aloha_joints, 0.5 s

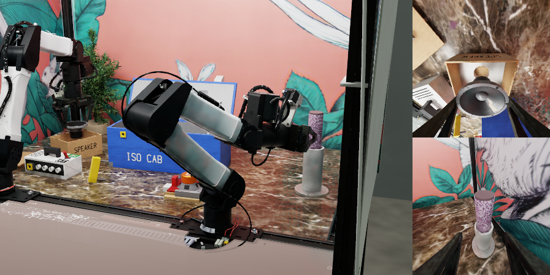R joints -29 41 13 21 -4 0, 271 -438 174, 89 -42 -18, -43 -90 0, 70. L joints -1 112 98 -75 1 -64, 373 324 112, 0 -1 -100, 92 -39 1, 80. Camera -973 -642 518, 90 34 -27, 35 -94 0
[-0.011, 1.950, 1.711, -1.310, 0.011, -1.124, 0.86, -0.506, 0.716, 0.229, 0.361, -0.062, 0.001, 0.75]

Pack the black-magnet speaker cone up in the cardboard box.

[-0.008, 1.948, 1.637, -1.232, 0.012, -1.126, 0.42, -0.506, 0.716, 0.229, 0.358, -0.062, 0.001, 0.75]
